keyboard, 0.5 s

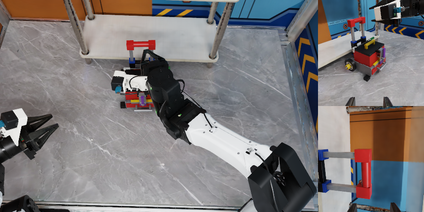R -18 645 459, -28 21 94, -1 -98 22, 37. L -269 685 279, 78 11 61, 61 1 -79, 31. Camera 890, 2 90 43, 100 -2 0

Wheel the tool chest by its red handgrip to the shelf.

R> d1 r2 s5 z2
